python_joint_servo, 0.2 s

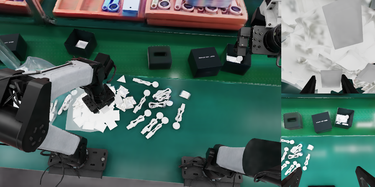R joints -14 77 98 -84 -6 -12, 275 -276 317, 47 0 -88, 0 -100 0, 95. L joints -15 82 40 -49 0 -59, 195 179 30, -3 0 -100, 70 -71 -2, 45. Camera -104 2 717, 48 4 -88, 9 -100 0
right.servo_j([-0.241, 1.340, 1.705, -1.459, -0.111, -0.210])
right.gripper.move(0.095)
left.servo_j([-0.256, 1.436, 0.705, -0.864, 0.007, -1.029])
left.gripper.move(0.045)

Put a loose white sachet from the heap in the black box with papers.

left.servo_j([-0.256, 1.438, 0.701, -0.844, 0.013, -1.019])
